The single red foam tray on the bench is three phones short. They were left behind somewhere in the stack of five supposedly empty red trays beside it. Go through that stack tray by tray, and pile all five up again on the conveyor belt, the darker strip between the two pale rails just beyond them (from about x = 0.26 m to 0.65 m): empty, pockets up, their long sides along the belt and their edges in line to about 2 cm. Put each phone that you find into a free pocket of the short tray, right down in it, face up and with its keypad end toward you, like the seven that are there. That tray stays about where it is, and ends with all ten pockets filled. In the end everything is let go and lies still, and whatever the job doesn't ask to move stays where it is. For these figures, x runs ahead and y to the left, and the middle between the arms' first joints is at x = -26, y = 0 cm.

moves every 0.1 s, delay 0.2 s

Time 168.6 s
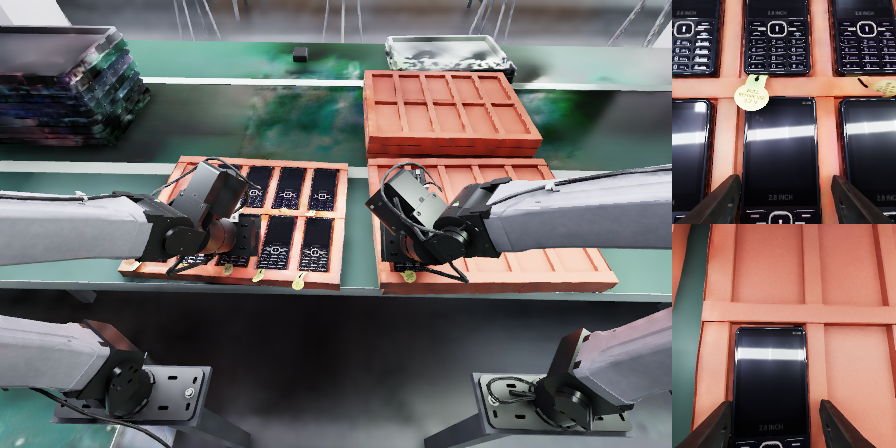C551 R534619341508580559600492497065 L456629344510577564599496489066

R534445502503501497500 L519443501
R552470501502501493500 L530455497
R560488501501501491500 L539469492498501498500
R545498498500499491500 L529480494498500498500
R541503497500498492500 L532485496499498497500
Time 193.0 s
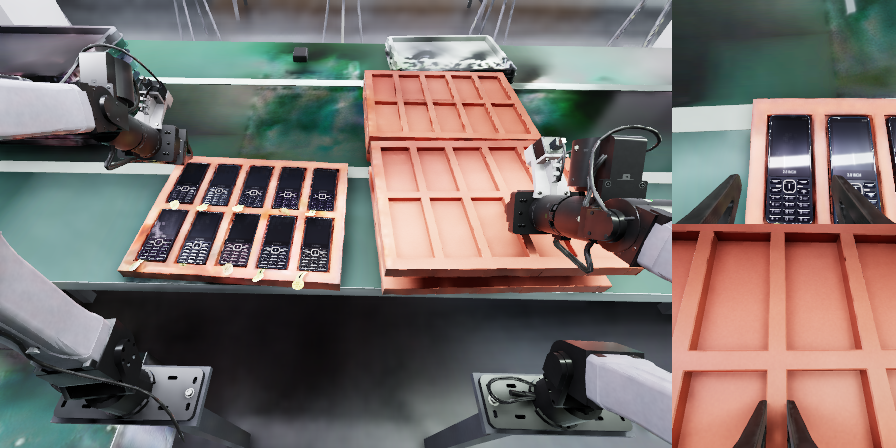C551 R581604349503569572600498497015 L419608382506573568600500491065

R500472541505501500490 L510466450493496498500
R500475533506501500490 L507475462494496498500
R500468540510501500490 L508471462496496499500
R499463548513501500490 L508468461497496499500
R499463557513501500490 L509462457497496499500
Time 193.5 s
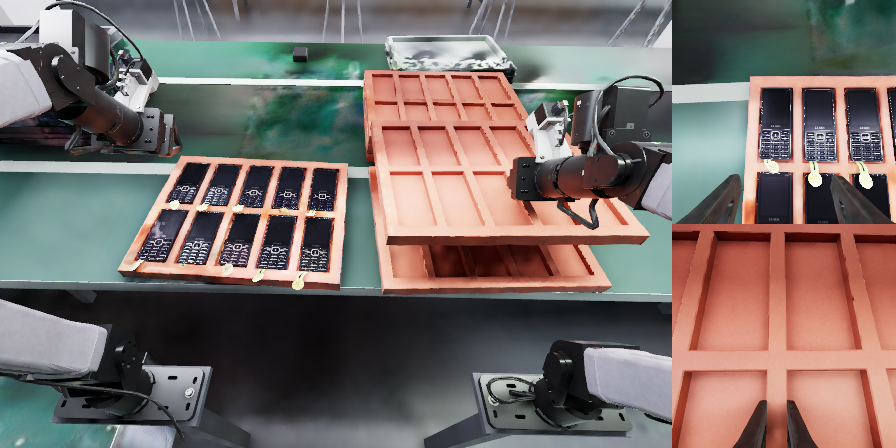C551 R582599358503572569600498497015 L423594368506577563600499491065

R499463549514501500490 L506467464499496499500
R498461551515501500490 L503478473499496499500
R498460556516501499490 L501492479498496499500
R498461564515501500490 L501496484498497499500
R498462567515502500490 L501494487
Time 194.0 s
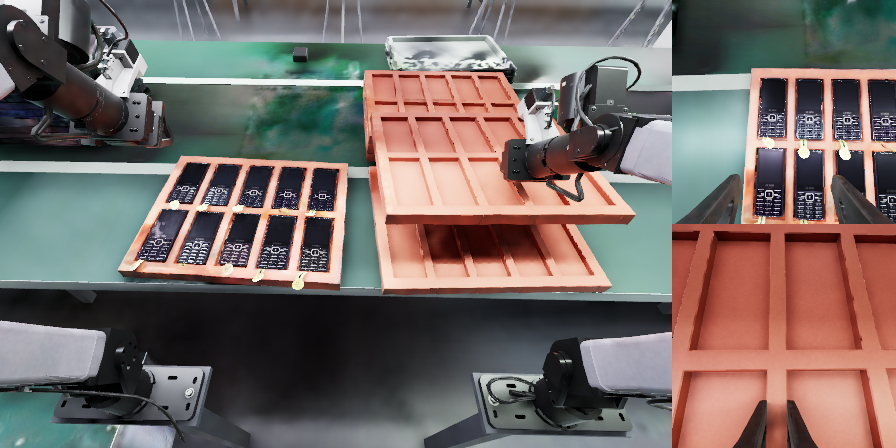C551 R582599370503574567600498497015 L426585360505578562600499493065

R498462567515502500490 L502493488
R498462566515502500490 L502493489
R497463566514502500490 L501493491
R497464565514502500490 L500495493
R497465561513502500490 L500499496
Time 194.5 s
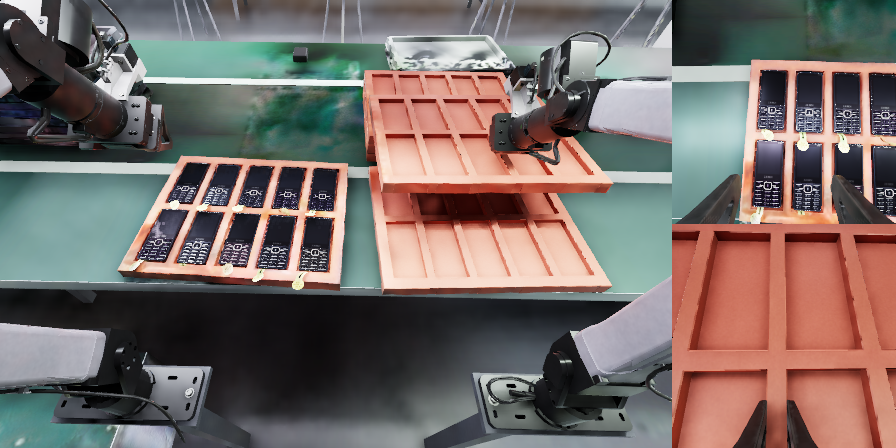C551 R583599389503573568600498497015 L426584358504579561600499495065

R497467559512502500490 L500502499
R497469559511502500490 L500502500
R496471550510502500490 L500502500
R496475548509502500490 L500502500
R495478548508502500490 L500502500
